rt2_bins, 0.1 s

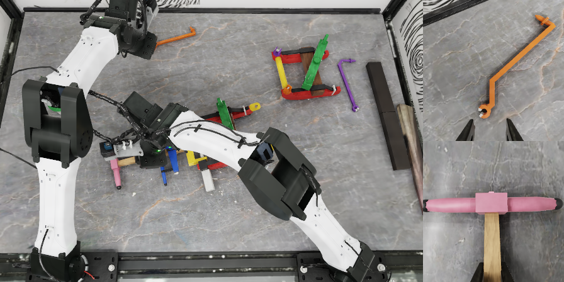R 267 171 18, -8 45 -89, 97 22 3, 14. L 585 165 55, 48 -20 -85, -41 -91 -2, 30. Camera -7 5 853, 36 -2 -93, -1 -100 2

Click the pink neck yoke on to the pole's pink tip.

0 128 128 128 128 128 128 255 128 128 128 128 128 128 174
